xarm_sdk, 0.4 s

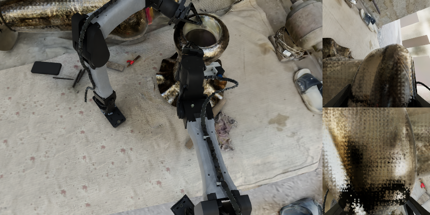R 322 162 326, 65 71 -26, -26 -11 -96, 77. L 428 242 323, 47 -79 -39, -13 -50 86, 76. Camera 2 -93 841, 23 28 -93, 78 -62 0
right.set_servo_cartesian([322.4, 161.6, 326.0, -105.1, 6.6, -44.1])
right.set_gripper_position(698)
left.set_servo_cartesian([428.1, 242.1, 322.8, 114.4, -20.0, 21.8])
left.set_gripper_position(689)

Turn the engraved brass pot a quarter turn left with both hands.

right.set_servo_cartesian([322.8, 159.8, 327.0, -105.1, 7.6, -44.2])
right.set_gripper_position(349)
left.set_servo_cartesian([423.2, 240.5, 327.8, 112.8, -19.8, 21.8])
left.set_gripper_position(340)
